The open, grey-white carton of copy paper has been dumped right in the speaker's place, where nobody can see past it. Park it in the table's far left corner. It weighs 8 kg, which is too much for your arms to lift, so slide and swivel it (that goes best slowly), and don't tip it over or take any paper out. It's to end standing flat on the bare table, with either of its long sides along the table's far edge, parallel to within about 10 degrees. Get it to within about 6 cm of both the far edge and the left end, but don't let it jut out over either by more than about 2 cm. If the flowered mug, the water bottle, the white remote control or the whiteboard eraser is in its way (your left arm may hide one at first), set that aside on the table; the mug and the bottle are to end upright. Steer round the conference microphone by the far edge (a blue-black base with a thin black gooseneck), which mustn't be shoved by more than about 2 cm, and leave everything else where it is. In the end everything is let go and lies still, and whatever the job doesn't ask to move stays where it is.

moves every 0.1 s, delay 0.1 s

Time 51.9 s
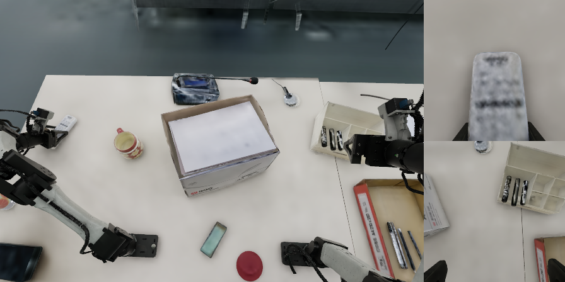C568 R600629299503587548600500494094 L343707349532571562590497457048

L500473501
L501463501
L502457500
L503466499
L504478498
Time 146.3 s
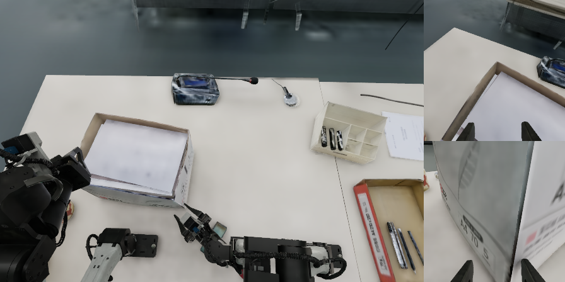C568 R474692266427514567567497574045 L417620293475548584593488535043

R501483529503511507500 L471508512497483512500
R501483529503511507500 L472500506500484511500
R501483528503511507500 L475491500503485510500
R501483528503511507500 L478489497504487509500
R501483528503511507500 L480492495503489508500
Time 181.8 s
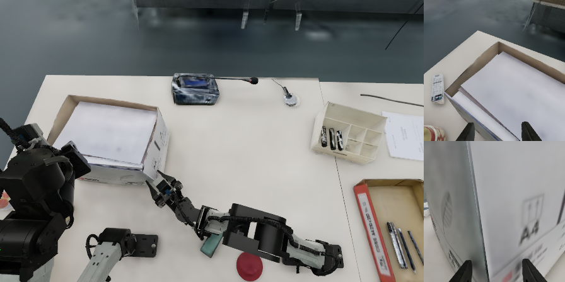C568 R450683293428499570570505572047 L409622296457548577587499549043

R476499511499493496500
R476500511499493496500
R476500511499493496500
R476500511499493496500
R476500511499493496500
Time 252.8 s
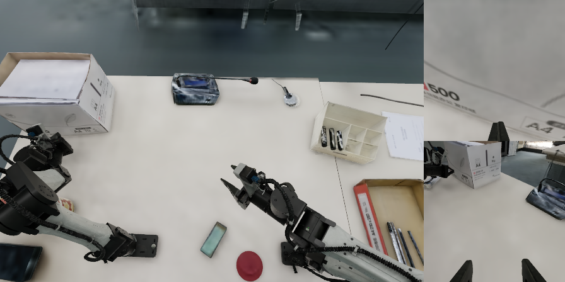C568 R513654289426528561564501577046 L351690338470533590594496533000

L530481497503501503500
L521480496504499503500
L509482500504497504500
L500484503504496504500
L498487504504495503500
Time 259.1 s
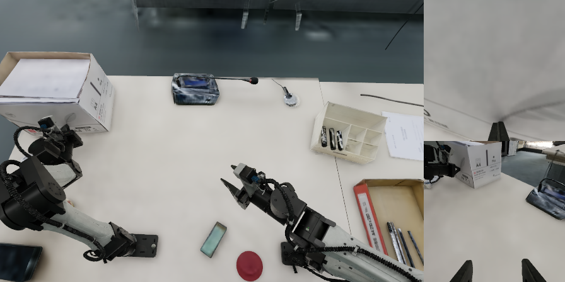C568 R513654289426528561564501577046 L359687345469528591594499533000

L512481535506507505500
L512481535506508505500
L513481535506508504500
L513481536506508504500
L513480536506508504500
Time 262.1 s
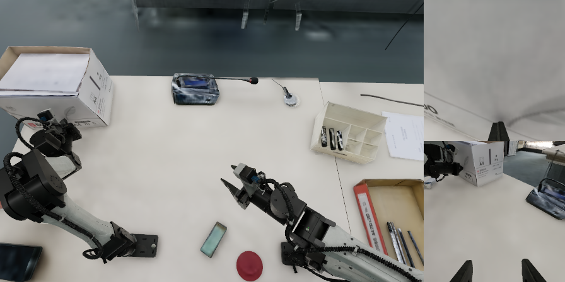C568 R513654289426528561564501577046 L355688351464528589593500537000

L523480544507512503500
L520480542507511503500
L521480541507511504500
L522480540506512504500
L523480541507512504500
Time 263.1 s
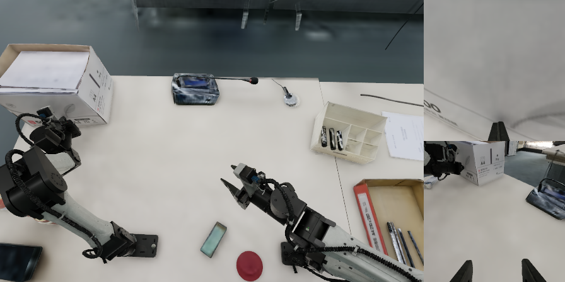C568 R513654289426528561564501577046 L353688354463529588592500539000

L525480540507513504500
L526480540507513503500
L526480539507513503500
L526479539507513503500
L527480538507513503500
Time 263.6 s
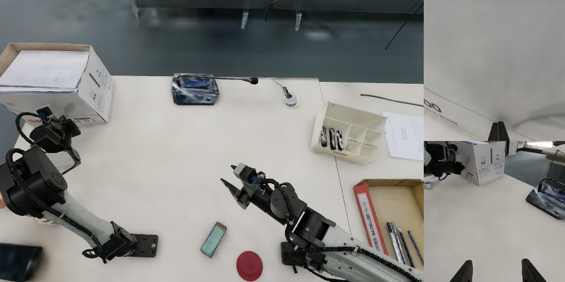C568 R513654289426528561564501577046 L352688355462529588592500540000

L527480538507513503500
L500500500500500500500
hold
L502500501
L504500501
L504500501
L504500501
L504500501
L504500501
L504500501
L504500501
L504500501
L504500501
L504500501
L508495491500501500514
L513490482500501500509
L521484472500502500519
L527475466500502500511
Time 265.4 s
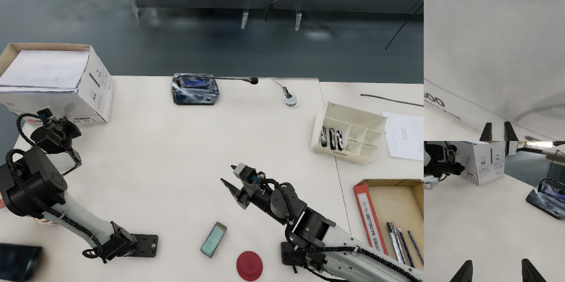C568 R513654289426528561564501577046 L353689352461530587591500541013

L521472472502502501508
L527470472500501500517
L535474468497501497516
L546474463494500495525
L550472463493498494517
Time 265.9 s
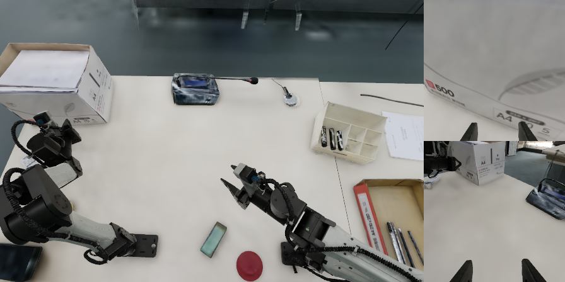C568 R513654289426528561564501577046 L363675342461526588591501541042

L550478463492497493526
L548489460489495491518
L545499458486494490524
L543503458485493490516
L535511461485493491516
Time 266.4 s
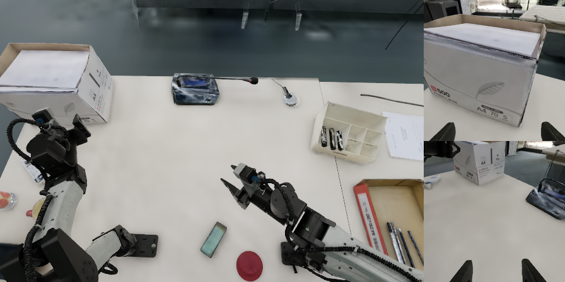C568 R513654289426528561564501577046 L382654332461524589591499540082

L527517465484493491508
L513525473485494493500
L504525480487495494500
L499519486491496496500
L500513489494497497500
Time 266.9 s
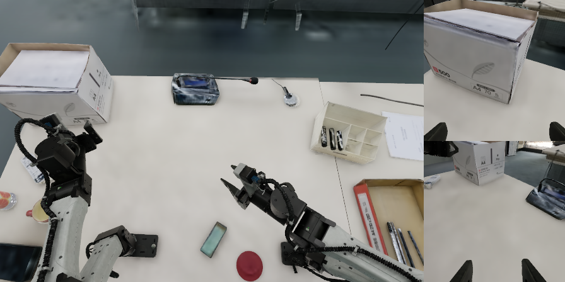C568 R513654289426528561564501577046 L391654325459535584590498544094

L500508491496498498500
L500507491496499499500
L501505493
L500503494
L499503497
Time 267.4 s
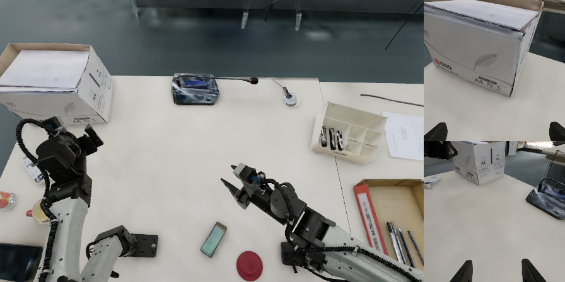C568 R513654289426528561564501577046 L391656323459538583589498545094

L499503498
L500502499
hold
hold
hold
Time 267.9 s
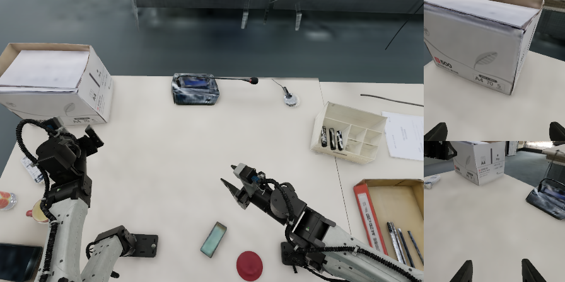C568 R513654289426528561564501577046 L391656322459539582589498545094

hold
hold
hold
hold
hold
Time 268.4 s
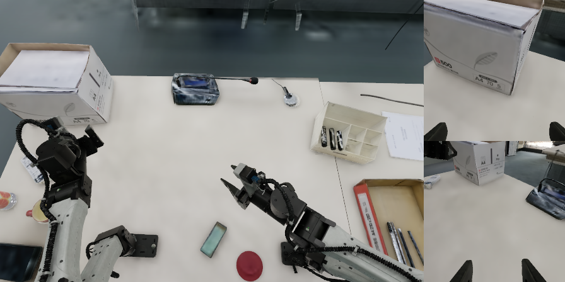C568 R513654289426528561564501577046 L391656322459539582589498545094

hold
hold
hold
hold
hold
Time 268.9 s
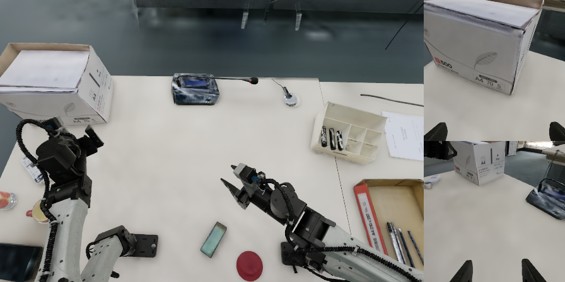C568 R513654289426528561564501577046 L391656322459539582589499545094

done
